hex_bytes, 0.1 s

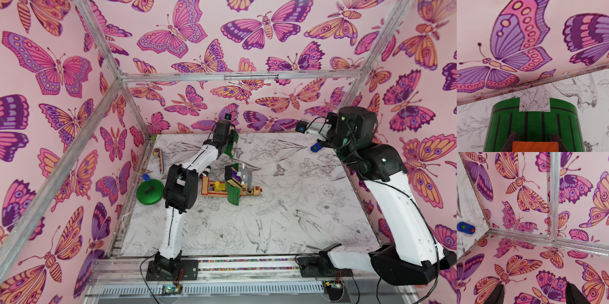R 326 431 468, 17 33 93, 8 -94 32, 51. L -16 722 710, 15 48 86, 97 9 -22, 28. Camera 888, -1 78 62, 100 1 0

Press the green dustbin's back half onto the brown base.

80080080080080080073A83186C7D67CD81C832FFF
